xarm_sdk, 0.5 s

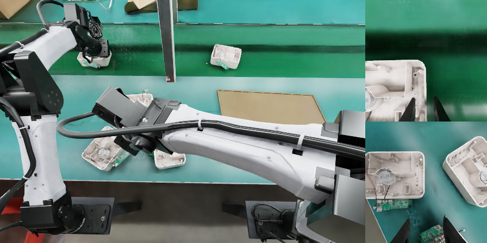R 224 152 103, 25 46 -85, 88 -48 0, 40. L 637 354 35, 58 0 -81, 0 -100 0, 21. Camera 56 -7 552, 43 2 -90, 2 -100 -1
right.set_servo_cartesian([224.2, 152.3, 102.7, -179.9, -32.0, 61.1])
right.set_gripper_position(373)
left.set_servo_cartesian([636.8, 353.6, 34.6, -179.8, -35.5, 0.0])
left.set_gripper_position(192)

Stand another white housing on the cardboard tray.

right.set_servo_cartesian([235.0, 171.7, 97.1, -179.9, -32.1, 61.6])
right.set_gripper_position(382)
left.set_servo_cartesian([631.1, 351.3, 73.7, -179.2, -37.9, -0.4])
left.set_gripper_position(207)
